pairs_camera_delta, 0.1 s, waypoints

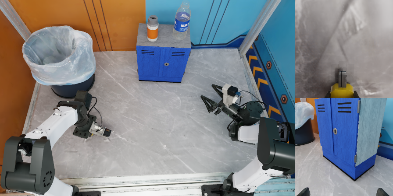R 266 -25 817, -70 -63 33, 71 -62 34, 75. L -263 156 865, -2 48 88, -28 84 -46, 23. Camera 860, 0 -47 -88

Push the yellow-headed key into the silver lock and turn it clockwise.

R: position x=-1 y=+0 z=+1 rotation rx=-0.2 ry=+0.2 rz=+0.1 grip=+1 | L: position x=+31 y=-42 z=-14 rotation rx=+1.5 ry=-6.3 rz=-11.9 grip=-23
